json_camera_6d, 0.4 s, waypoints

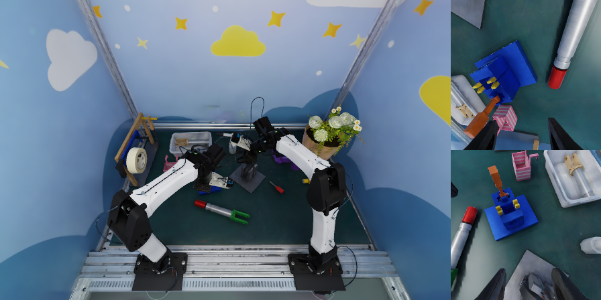R 60 30 867, -69 36 63, 19 -75 64, 46. L -83 139 807, -4 39 92, -20 90 -39, 55. Camera 870, 0 -65 -76
{"right": {"position": [0.060, 0.030, 0.867], "rotation": [-0.701, -0.557, -0.445, 0.187, -0.746, 0.639], "gripper": 0.046}, "left": {"position": [-0.083, 0.139, 0.807], "rotation": [0.979, 0.199, -0.041, -0.199, 0.900, -0.388], "gripper": 0.055}}

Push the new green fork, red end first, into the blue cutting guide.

{"right": {"position": [0.060, 0.029, 0.867], "rotation": [-0.700, -0.557, -0.447, 0.187, -0.748, 0.637], "gripper": 0.047}, "left": {"position": [0.009, 0.238, 0.808], "rotation": [0.922, 0.384, -0.040, -0.331, 0.734, -0.594], "gripper": 0.056}}
